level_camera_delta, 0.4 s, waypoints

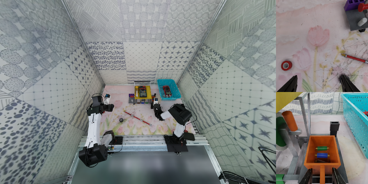R 197 817 509, -2 32 95, 100 0 2, 30. L -278 675 376, 11 79 60, 98 1 -19, 69. Camera 887, 0 77 63, 100 0 0

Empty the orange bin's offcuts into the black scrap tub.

R500500500500500500470 L500500500500500500501
